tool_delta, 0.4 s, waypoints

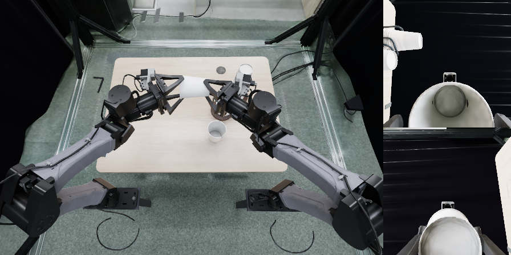R 44 537 357, -76 3 64, 2 100 -2, 57. L -43 539 359, 87 2 49, 2 -100 2, 92. Camera 837, -1 92 38, 100 1 0

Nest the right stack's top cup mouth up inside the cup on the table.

R500500500500500500497 L501503500499500501500
